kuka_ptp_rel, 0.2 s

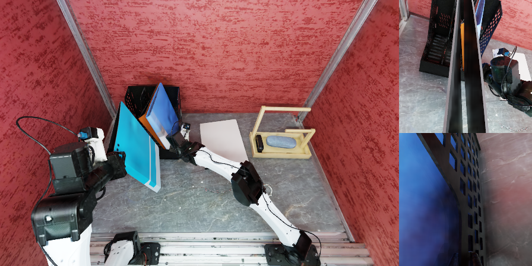R joints 50 151 134 -27 24 48, 482 162 81, 74 24 -63, 1 -94 -35, 10. L joints 10 49 88 -73 12 -14, 202 300 392, 83 -8 -56, 12 -95 30, 21. Camera -110 66 895, 63 -1 -78, 0 -100 2

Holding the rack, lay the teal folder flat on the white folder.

R: PTP_REL {A1 0.00, A2 -0.01, A3 0.06, A4 -0.07, A5 0.00, A6 0.00}
R: GRIP(0.0)
L: PTP_REL {A1 -0.18, A2 0.08, A3 -0.04, A4 -0.03, A5 -0.14, A6 -0.10}
L: GRIP(0.0)
